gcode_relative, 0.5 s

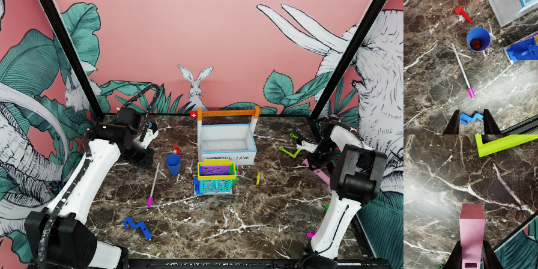R 384 -442 64, 0 -5 -100, 53 -85 4, 22. L 299 229 226, 30 -18 -94, -42 -91 4, 26. Camera -136 48 887, 64 -1 -76, 0 -100 1

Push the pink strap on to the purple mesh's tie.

T1 G91 G1 X30.6 Y38.9 Z35.0 A-4.3 B-0.5 C8.4 S7.4
T2 G91 G1 X-7.1 Y27.5 Z13.0 A0.8 B0.5 C8.4 S26.4
